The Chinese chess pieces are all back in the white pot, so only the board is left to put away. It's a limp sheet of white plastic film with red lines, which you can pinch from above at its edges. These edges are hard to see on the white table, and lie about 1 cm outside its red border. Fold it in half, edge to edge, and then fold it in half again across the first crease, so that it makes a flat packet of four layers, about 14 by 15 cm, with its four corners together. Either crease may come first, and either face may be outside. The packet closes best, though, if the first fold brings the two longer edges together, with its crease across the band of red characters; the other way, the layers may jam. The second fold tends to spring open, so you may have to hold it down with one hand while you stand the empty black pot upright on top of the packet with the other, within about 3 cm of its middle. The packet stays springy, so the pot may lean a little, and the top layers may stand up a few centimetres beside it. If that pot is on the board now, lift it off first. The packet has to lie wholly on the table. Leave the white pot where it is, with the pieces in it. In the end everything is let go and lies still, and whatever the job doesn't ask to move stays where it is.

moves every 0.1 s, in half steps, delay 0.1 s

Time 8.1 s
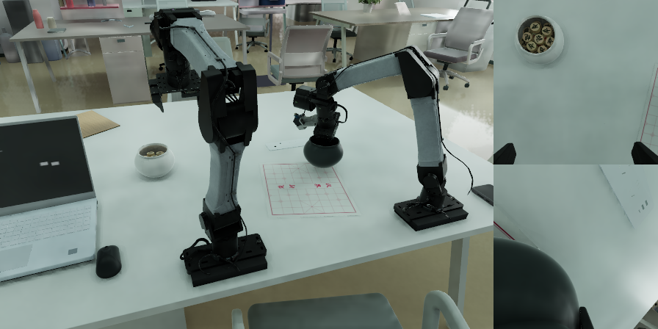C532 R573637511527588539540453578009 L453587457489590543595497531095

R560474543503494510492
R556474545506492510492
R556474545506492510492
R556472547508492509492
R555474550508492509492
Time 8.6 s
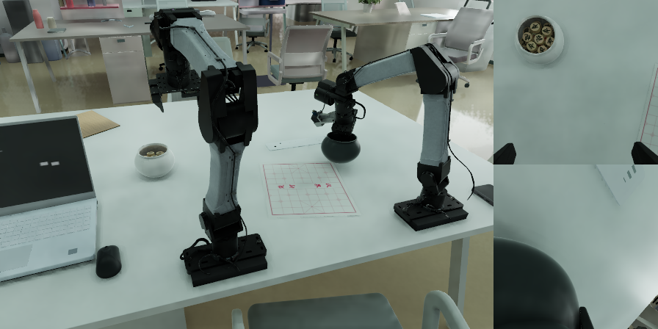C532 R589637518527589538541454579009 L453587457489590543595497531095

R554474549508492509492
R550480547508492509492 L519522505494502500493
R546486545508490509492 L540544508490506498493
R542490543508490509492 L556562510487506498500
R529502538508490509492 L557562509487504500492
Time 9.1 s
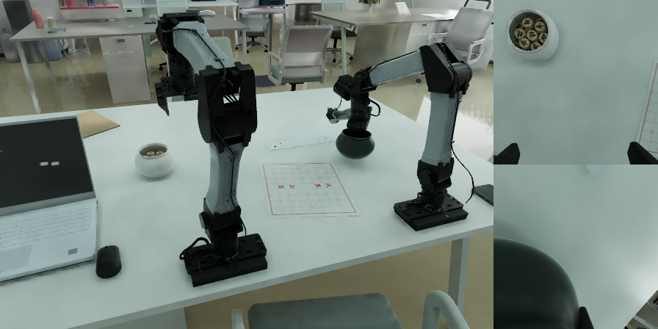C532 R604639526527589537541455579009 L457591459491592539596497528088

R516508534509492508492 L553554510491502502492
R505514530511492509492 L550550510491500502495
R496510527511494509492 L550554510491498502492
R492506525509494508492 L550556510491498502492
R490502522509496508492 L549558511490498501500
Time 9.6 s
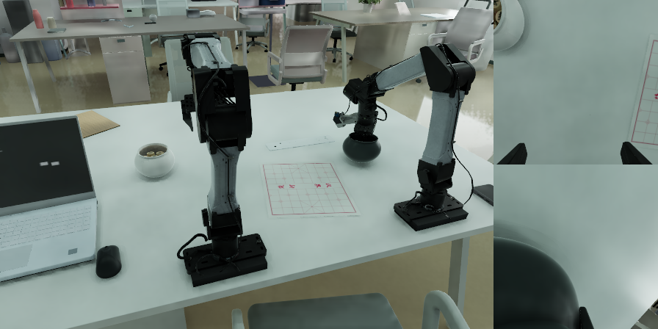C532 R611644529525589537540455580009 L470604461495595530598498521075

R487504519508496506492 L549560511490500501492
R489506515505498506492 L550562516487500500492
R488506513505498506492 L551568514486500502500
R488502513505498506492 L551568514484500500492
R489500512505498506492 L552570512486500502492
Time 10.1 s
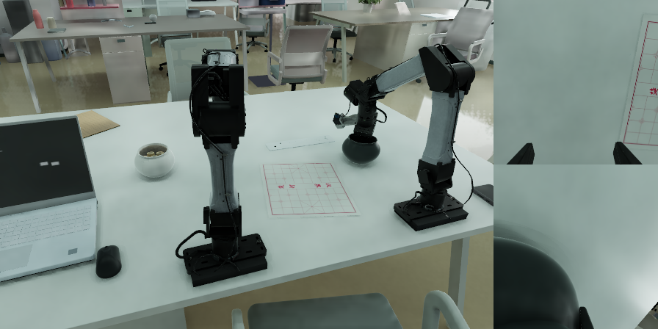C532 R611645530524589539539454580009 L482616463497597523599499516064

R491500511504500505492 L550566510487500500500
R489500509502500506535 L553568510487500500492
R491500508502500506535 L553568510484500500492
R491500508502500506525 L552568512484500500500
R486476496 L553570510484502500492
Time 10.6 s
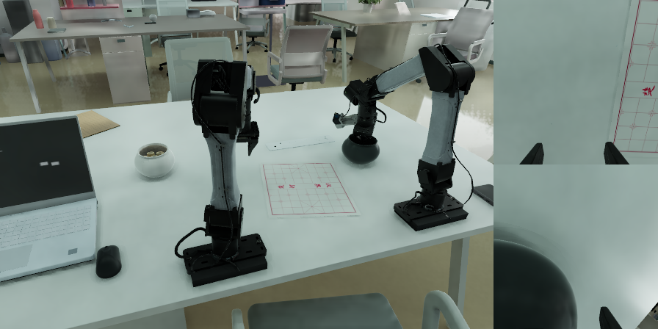C532 R610645531523588541539453579042 L495631467499599513599500511050

R483456483 L553570507484502500492
R481438474 L552564503484502500500
R483434480 L538548499487500500500
R482428481505500503500 L530540498489500499492
R485436482 L526532499492500499492
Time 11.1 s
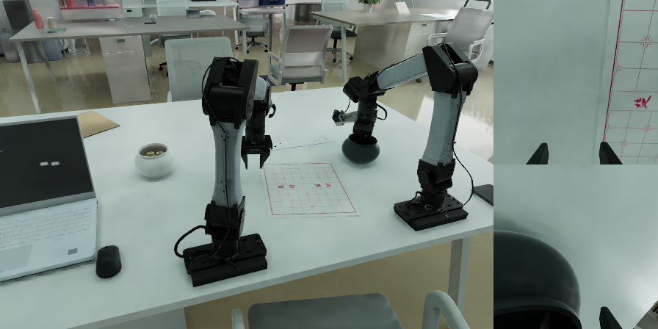C532 R609641528523589539540455580042 L504642469498600506600501508041

R486444480 L528532500490500498500
R489446483 L527528498490500498500
R493450485 L524522498490500498500
R493450488506502500500 L521514500493500498500
R493452488506502500500 L520510502
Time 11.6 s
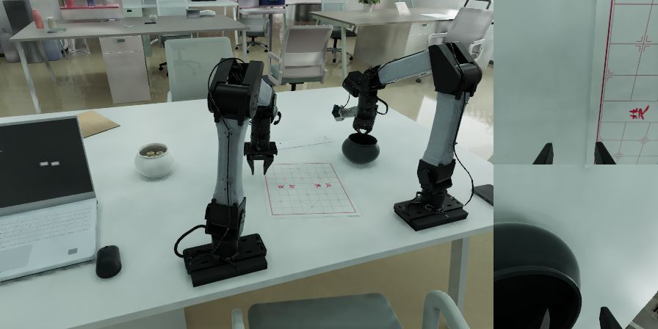C532 R607636526522590538540456580042 L508648470499600502600501506035

R492452491507500502500 L518510500
R494454492508500501500 L519512497493500498500
R494454492508500501500 L516512497493500498500
R493458495508500501500 L513508497494500500500
R496462498508502501500 L509504495
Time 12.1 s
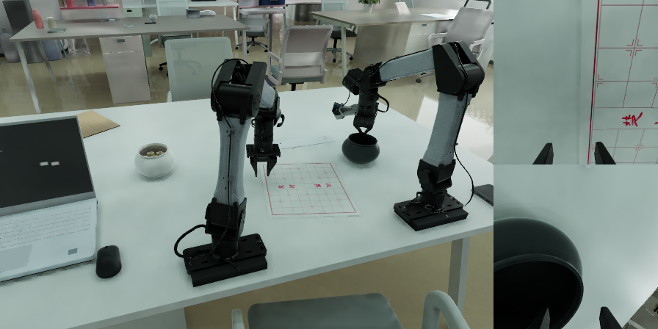C532 R606633524522590538540456581042 L510650471499600501600501506035

R497464500508502501500 L506500495
R496464501508502501500 L503500495
R496464501508500501500 L503500495
R496466501508500501500 L503500495
R496470501506500500500 L502500493
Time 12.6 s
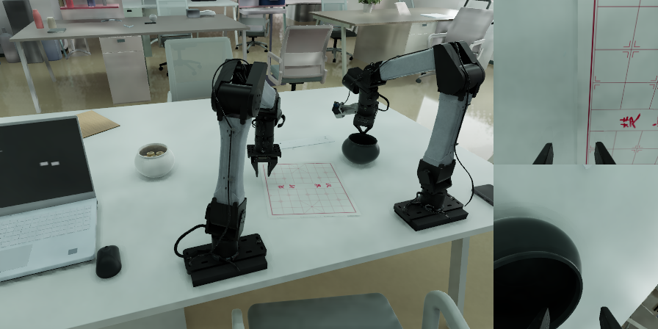C532 R606631524522589539540455580042 L511650471500600501600500506035

R498482501 L501500492494500500500
R500494500 L501500492
R503504497 L500500494
R503506497
R502504499
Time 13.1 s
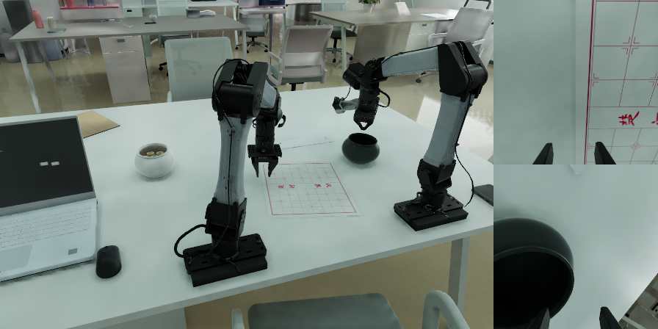C532 R606628524522589541540454579042 L512650470500600499600500506035

R500504500
R500504500
R500504500
R500504500
R500504500
R500504500
R500504500
R500504500
hold
R500504500
hold
R500504500
hold
L502514499
L502528496
L500538494
L499540490
L499538490
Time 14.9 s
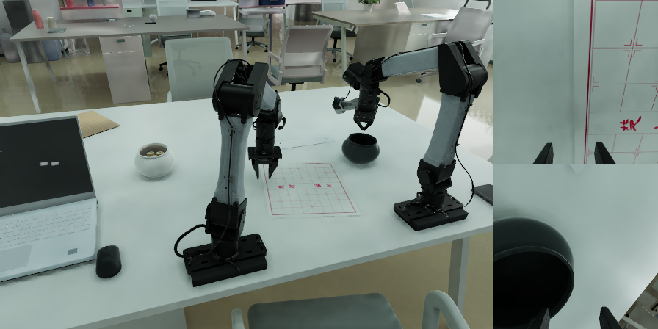C532 R606628524522589541540454579042 L512653470500600499600500506035

L500534494
L502536493
L502538493
L501538492
L499532493
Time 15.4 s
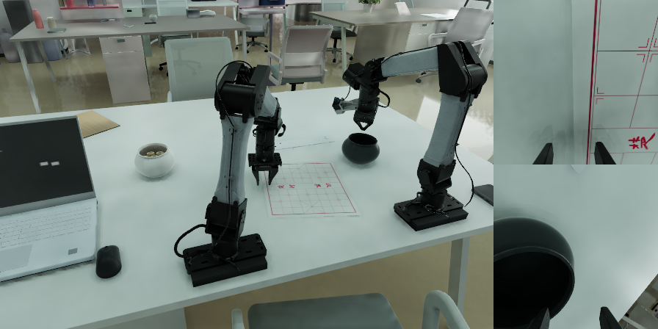C532 R606629524522589541540454579042 L512658470500600499600500505035

L498526494
L498524491
L497524490
L497524490
L497524490498500501466
L497524490497500503466
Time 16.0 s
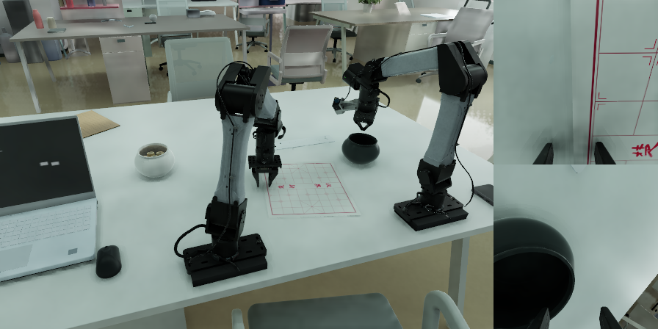C532 R606629524522589541540454579042 L513660470501600500600499505025

L488522489497498505486
L490524485495498504493
L490524485495498504493
L490524485495498504493
L490522485495500504493
L490522485495500504493
L490520485495500504493
L490516485495500504493
L500500500500500500493
hold
L500498500
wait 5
L505470503
L511440504500500503493
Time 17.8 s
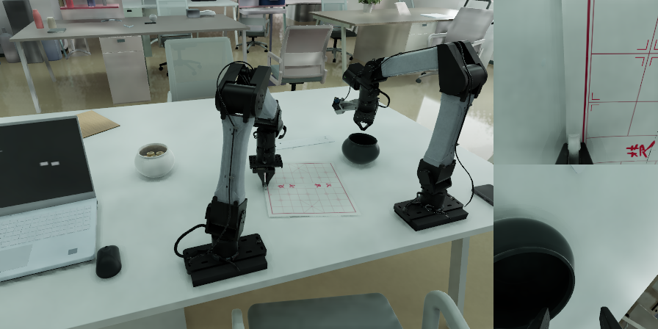C532 R606629524522589541540454579042 L513659470502600500600498505008

L517412501498500504493
L512424498
L514424488
L517420483495496504493
L531402487
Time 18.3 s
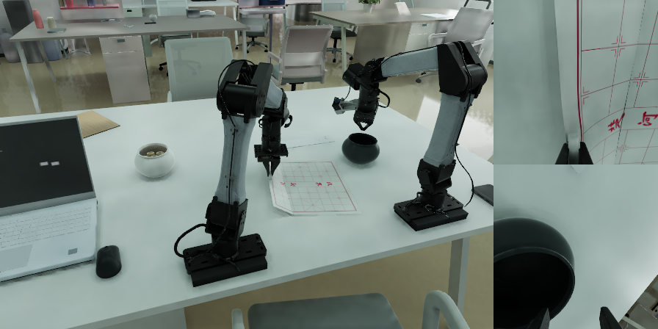C532 R606629524522589541540454579042 L518650472501600499600499505008

L522418492
L528428487501498502493
L534434482
L551424486503498500493
L539440491
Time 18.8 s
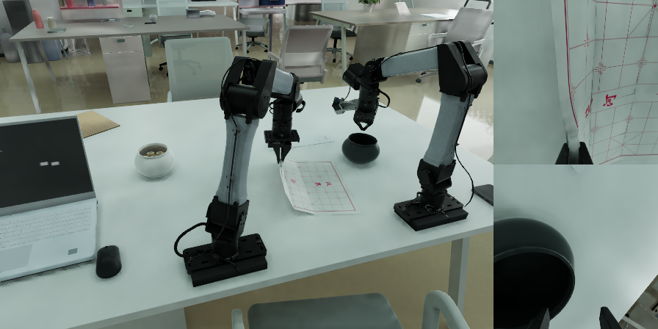C532 R606629524522589541540454579042 L526637473502600501600498504008

L541460489503496500493
L547472487503494500493
L563466494507494496493
L551470496507496496493
L552478500507494496493
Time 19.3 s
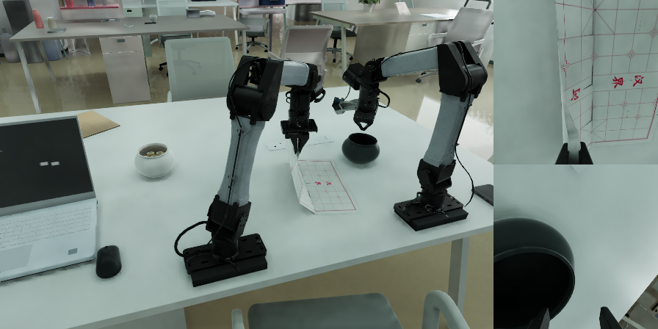C532 R606629524522589541540454579042 L539629472505600506600494503008

L559490502506494495493
L575494505508494494493
L558494504506496495493
L559500505506496495493
L562508511506494495493
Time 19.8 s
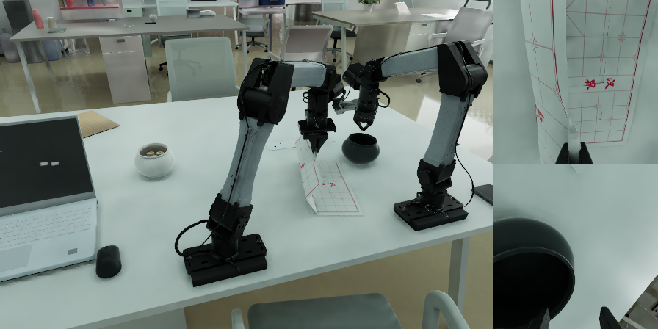C532 R606629524522589541540454579042 L552628471508599508600491503008

L577516514506496495493
L560514509505496496493
L556522508501496502493
L552528512498496504493
L563540512494496508493
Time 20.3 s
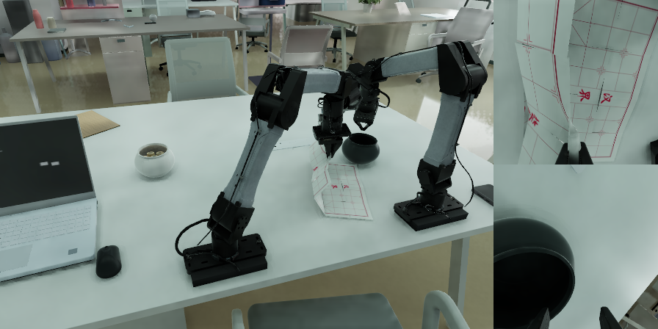C532 R606629524522589541540454579042 L565633473510599508599490504008

L542534504494498508493
L534544497495498507493
L530548495497498505493
L535548504498496504493
L536556506
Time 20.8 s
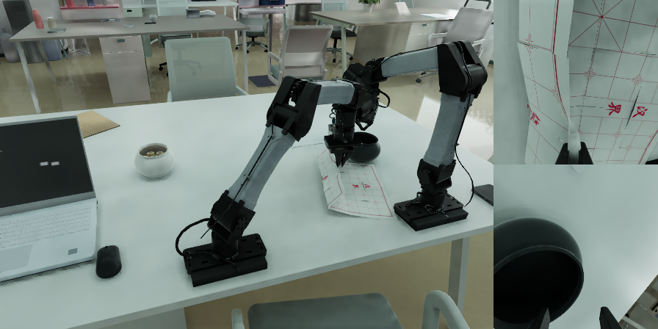C532 R606629524522589541540454579042 L574643474506600504600494504008

L529560504
L521554506
L512558505
L507554502500500503517
L500546500498500504517
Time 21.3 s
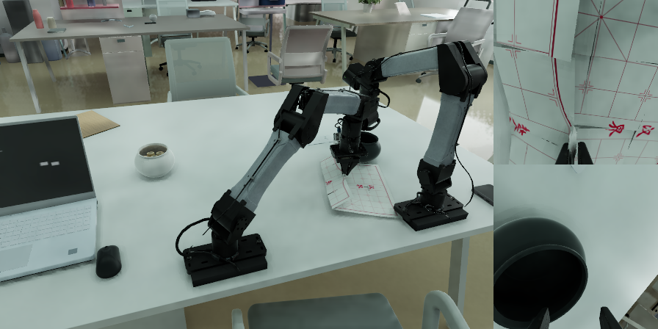C532 R606629524522589541540454579042 L579651474507600505600493505010

L494538500498500504513
L492522496
L493506498
L496500501
L493468498
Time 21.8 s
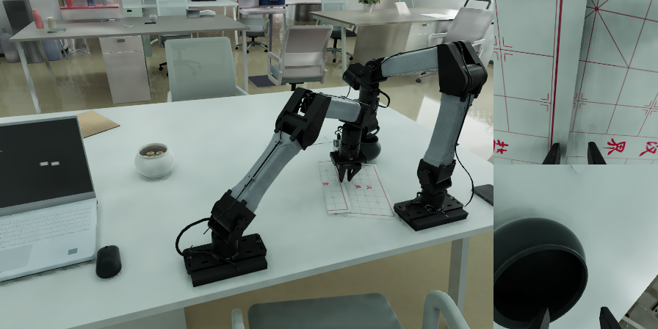C532 R606629524522589541540454579042 L580657475506600505600494506024

L493436495
L493426495
L493432495508514506500
L487450488513528515500
L479466478517540523500
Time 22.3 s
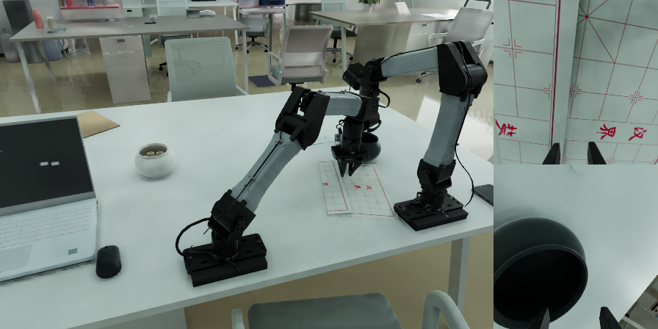C532 R606629524522589541540454579042 L580652474505600505600495503024

L478468477519546523500
L474466478522548523494
L474462485525550521494
L481460493528550518495
L486460496530552520500
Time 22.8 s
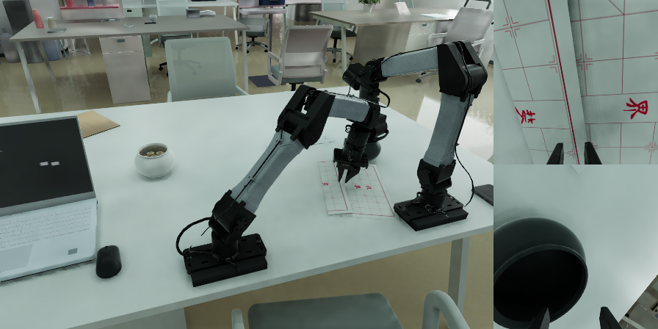C532 R606629524522589541540454579042 L575653468491599512596512476018

L487462498530552520500
L487464498530552520500
R478482492496494501493 L486464499527546517495
R455462483488486502493 L488462502526542512495
R438446479483482504500 L494462505525536511500
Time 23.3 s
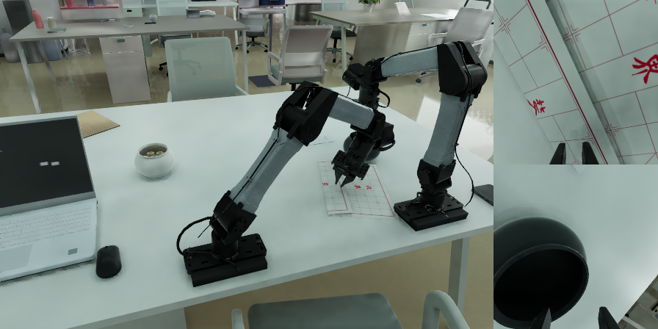C532 R605628523522589540539455580038 L571653463483595526582528450014

R424446475480476507500 L494462502526538512500
R426458465471474506500 L496464501526542512500
R448480463473478502500 L496466501522534510500
R444490461469476500500 L497464503522536510500
R437492456467474501500 L497462503525538511500
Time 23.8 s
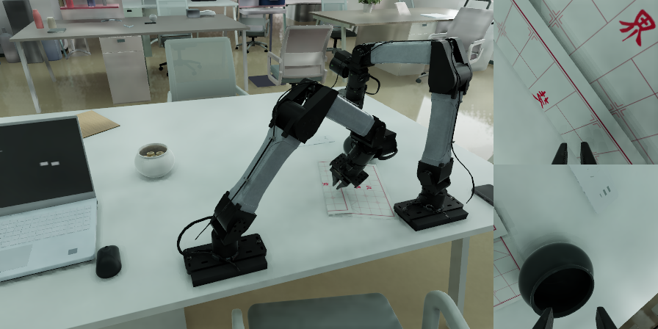C532 R590620521512594533529465589036 L569653460481591538565541436013

R445490465473478502500 L496464501521532509500
R439500462473474505500 L497464500522534510500
R438510458469472503500 L498464501525538511500
R450508466474476503500 L497466503521530509500
R446524467475476505500 L498466501522532510495
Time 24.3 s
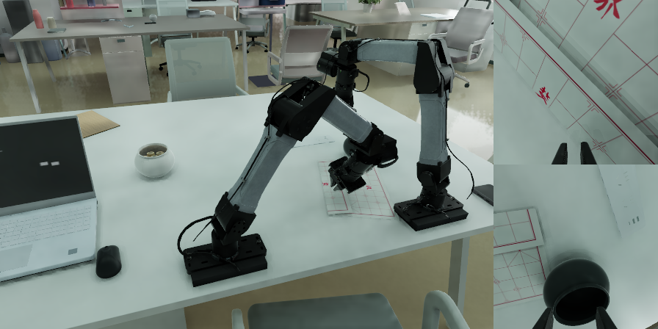C532 R578621517507598519515480597036 L566653457482586549546551427013

R449536467475478505500 L503464503523534509495
R451532473480480504500 L498466501522530508500
R451548476483482504500 L499464498521530509500
R455556478485484504500 L504464502521530506500
R459562482487486506500 L503466500521530506500
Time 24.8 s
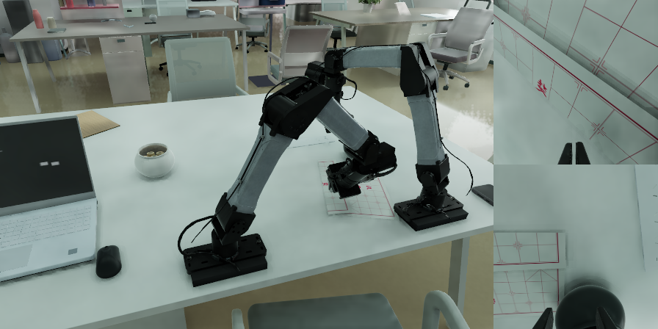C532 R569629513504600508504492600036 L564653455485580558526559424005

R469552485490490503500 L505466503518524503500
R474550488491492505500 L508466506517520501496
R478540490494492505500 L508466506517518501500
R479538491494492505500 L505468503515516503500
R481536490494492502500 L505468503514514501500
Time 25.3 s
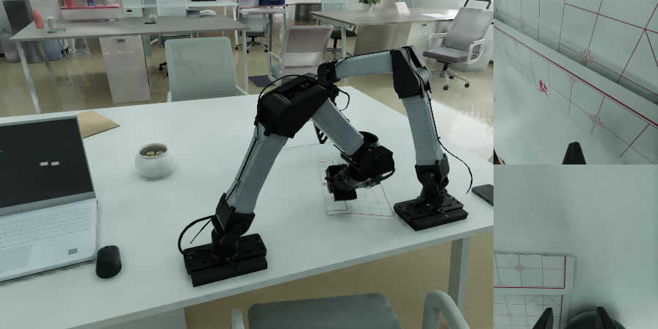C532 R564639511502600504499496600036 L562652454489576564511565424000

R484532490494494502500 L507468505513512500500
R487528490494494502500 L504468505513510497500
R488524489493496501500 L505470503512508495500
R489522491493496501500 L505470503510508497500
R490522488493496501500 L507470505510508497500
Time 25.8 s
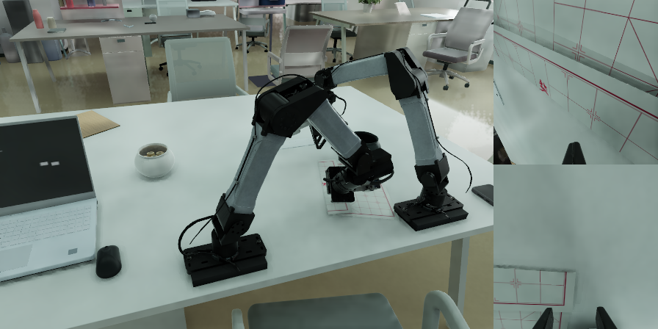C532 R562644511501600502497498600036 L562652453491574566504567426000

R490520488494494500500 L507470505510506497500
R494514487494494500500 L505470503509504495500
R495512488494496500500 L507470505509504495500
R498508488494496500500 L505470506508502494500
R499506490 L505472506508502494500
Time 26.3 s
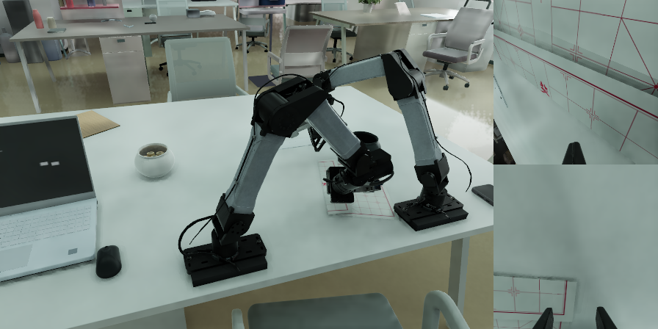C532 R561646511500600502496498600036 L562652453492573568500568427000

R501508489 L505474503508500494500
R501506489 L503486503505500496500
R501506489
R501504492
R502502493
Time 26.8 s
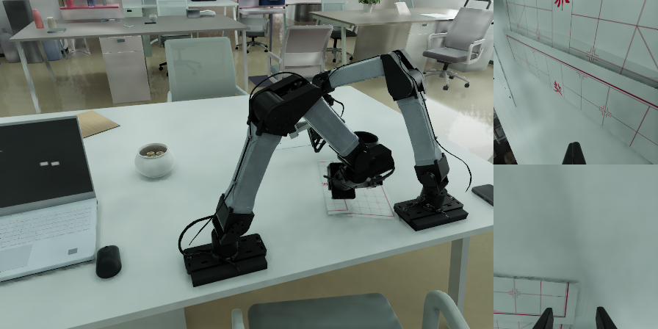C532 R560647511500600501495499600036 L563648453495571570502570429000

R503500495
R503500495
hold
hold
hold
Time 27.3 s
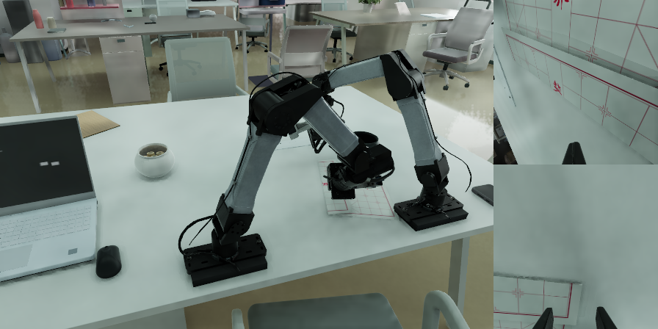C532 R561647510501600499495501600036 L563648453495571570502570429000

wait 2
R507470505 L504502505496490495514
R515440506 L506502508491482492507
R519414510 L510500512488474489500
R528398515505502506500 L513506515483468486500
R545392519506504508500 L506516513480464488500
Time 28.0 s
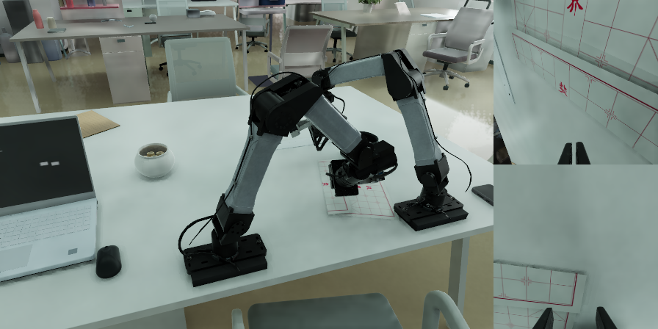C532 R562643509503600497493503600036 L565646455494572569510569429005

R557392518508506509500 L499524508478466490500
R568404521513510515500 L498524507475464489505
R575420521519514523500 L500524506474464488505
R575438518521516524500 L501522507477464488500
R576452525523516528507 L501522504477466488500
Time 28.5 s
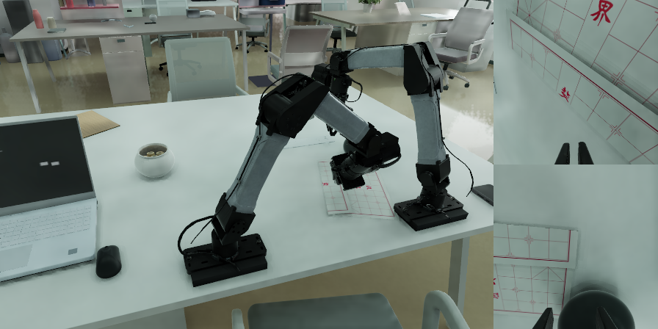C532 R575630511498600500500500600036 L567646458488579561531561427009

R568460534526516531507 L500522503475466489500
R571468537527516529505 L500522503475466489500
R572464539529516531505 L501522504475464489507
R570462540531514531505 L501524504475464489507
R566462541531512531500 L500524503475466489500
